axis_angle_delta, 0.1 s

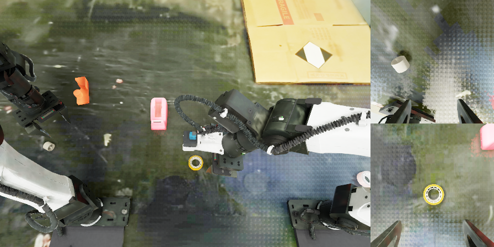R 132 0 84, 1 44 -90, 100 -2 -1, 78. L 217 433 76, -18 -11 -98, 75 -66 -6, 59. Camera -30 61 595, 45 1 -89, 1 -100 0

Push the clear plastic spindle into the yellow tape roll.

right position: 0.0 0.0 1.5; rotation: 0.66 -0.36 0.66 2.2; gripper: 7.8
left position: -1.6 5.7 -1.2; rotation: -0.60 0.24 0.76 15.5; gripper: 5.9
